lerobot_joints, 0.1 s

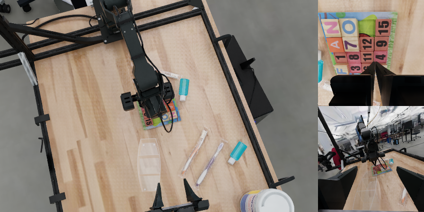R joints -5 0 -1 1 0 17, 26 -216 185, 11 99 -1, 95 -11 -28, 80. L joints 6 114 79 -57 0 8, 38 106 36, -1 3 -100, -100 2 1, 0. Camera -28 -254 1156, 9 28 -96, 96 -29 0
{"right_j1.pos": -5.0, "right_j2.pos": -0.3, "right_j3.pos": -1.0, "right_j4.pos": 1.1, "right_j5.pos": 0.0, "right_j6.pos": 17.0, "right_grip.pos": 100, "left_j1.pos": 6.2, "left_j2.pos": 114.3, "left_j3.pos": 79.4, "left_j4.pos": -56.6, "left_j5.pos": 0.5, "left_j6.pos": 7.7, "left_grip.pos": 0}

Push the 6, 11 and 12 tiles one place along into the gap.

{"right_j1.pos": -5.0, "right_j2.pos": -0.3, "right_j3.pos": -1.0, "right_j4.pos": 1.1, "right_j5.pos": 0.0, "right_j6.pos": 17.1, "right_grip.pos": 100, "left_j1.pos": 8.6, "left_j2.pos": 109.1, "left_j3.pos": 71.8, "left_j4.pos": -54.4, "left_j5.pos": 0.8, "left_j6.pos": 9.9, "left_grip.pos": 0}
